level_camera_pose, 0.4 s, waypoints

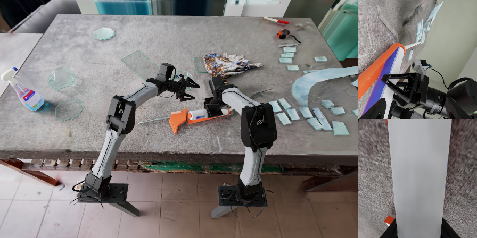R 160 834 572, -19 96 21, 26 25 -93, 43. L 87 748 645, 96 28 -8, 29 -93 21, 74. Camera 894, 0 84 54, 100 0 0
R540709393481596521526525407043 L522687411596528492529407521074

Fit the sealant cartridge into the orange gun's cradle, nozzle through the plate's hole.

R541713394496597525524526406028 L522687411596528493529407521074
